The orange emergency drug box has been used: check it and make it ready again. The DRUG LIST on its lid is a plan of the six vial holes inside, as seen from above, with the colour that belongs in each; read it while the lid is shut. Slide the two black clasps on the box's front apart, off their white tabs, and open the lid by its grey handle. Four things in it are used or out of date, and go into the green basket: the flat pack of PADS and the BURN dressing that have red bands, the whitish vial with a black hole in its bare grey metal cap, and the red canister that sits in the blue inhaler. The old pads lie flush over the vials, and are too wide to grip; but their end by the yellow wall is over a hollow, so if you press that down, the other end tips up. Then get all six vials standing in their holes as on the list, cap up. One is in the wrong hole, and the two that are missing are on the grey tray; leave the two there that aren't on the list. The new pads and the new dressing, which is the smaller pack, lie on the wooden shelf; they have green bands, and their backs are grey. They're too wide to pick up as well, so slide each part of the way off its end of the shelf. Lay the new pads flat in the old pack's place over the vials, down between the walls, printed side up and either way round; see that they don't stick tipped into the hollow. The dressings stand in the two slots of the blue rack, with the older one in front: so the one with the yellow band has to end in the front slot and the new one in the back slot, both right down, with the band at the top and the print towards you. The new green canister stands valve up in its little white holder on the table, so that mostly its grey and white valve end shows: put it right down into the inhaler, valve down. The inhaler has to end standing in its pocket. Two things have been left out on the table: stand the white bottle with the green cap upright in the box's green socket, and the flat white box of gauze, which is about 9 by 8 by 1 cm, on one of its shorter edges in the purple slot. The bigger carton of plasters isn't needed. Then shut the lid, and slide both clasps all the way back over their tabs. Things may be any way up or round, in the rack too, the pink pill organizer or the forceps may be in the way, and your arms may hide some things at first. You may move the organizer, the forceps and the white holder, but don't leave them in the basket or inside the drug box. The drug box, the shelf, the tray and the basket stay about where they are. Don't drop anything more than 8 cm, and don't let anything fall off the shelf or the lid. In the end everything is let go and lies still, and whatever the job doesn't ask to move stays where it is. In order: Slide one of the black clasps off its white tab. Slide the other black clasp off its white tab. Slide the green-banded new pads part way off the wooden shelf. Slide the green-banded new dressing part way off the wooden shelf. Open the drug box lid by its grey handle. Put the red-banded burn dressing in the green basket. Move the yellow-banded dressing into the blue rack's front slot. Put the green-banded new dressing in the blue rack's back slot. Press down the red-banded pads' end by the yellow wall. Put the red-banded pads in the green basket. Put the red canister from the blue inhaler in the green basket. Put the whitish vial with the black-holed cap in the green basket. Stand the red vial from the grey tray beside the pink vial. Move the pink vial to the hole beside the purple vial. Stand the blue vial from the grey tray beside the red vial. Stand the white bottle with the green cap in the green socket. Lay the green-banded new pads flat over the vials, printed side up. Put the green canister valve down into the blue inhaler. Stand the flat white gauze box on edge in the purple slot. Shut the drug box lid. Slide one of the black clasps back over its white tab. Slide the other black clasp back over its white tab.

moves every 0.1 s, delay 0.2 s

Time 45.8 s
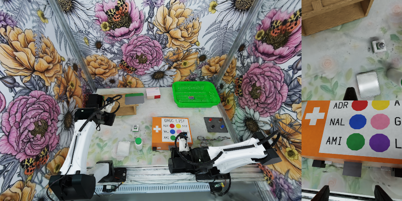C550 R534684315480574564598518509060 L441663352511588546597500477000

R499514498
R504513503500501497500 L499502499
R506513505501500496500 L499501499
R507512506501500495500
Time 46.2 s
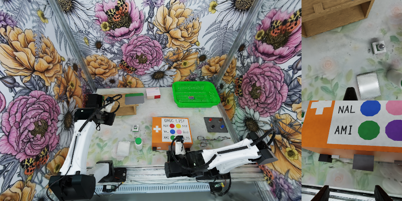C550 R531688312478575562597521509060 L441663352511588547597500477000

R507512506501500495500
R507512507502500494500
R507512506502499494500
R507509505502499494500
